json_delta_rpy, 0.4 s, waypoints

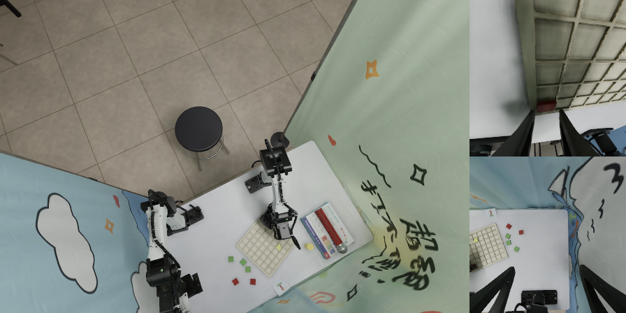R 277 -276 308, 50 -1 -87, -1 -100 1, 94. L 170 137 24, -10 -25 -96, 42 -89 19, 36. Camera 133 -10 1358, -22 11 -97, 46 89 0

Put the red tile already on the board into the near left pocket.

{"right": {"position": {"x": -0.1, "y": 0.0, "z": 0.0}}, "left": {"position": {"x": 8.6, "y": -2.3, "z": 20.5}, "rotation": {"roll": -1.8, "pitch": -6.6, "yaw": 0.1}}}
